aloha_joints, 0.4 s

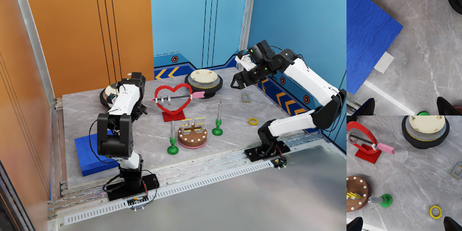R joints 27 42 66 -69 8 9, 185 -236 267, 67 19 -72, 26 -97 -1, 94. L joints -25 57 55 -67 -15 -64, 206 258 161, 41 10 -91, 62 -76 20, 75. Camera -760 404 920, 75 -26 -60, -33 -94 0
[-0.432, 0.999, 0.960, -1.177, -0.255, -1.112, 0.80, 0.478, 0.736, 1.157, -1.211, 0.140, 0.164, 1.00]

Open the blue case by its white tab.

[-0.412, 1.281, 0.870, -1.068, -0.385, -1.893, 0.74, 0.478, 0.736, 1.157, -1.211, 0.140, 0.164, 1.00]
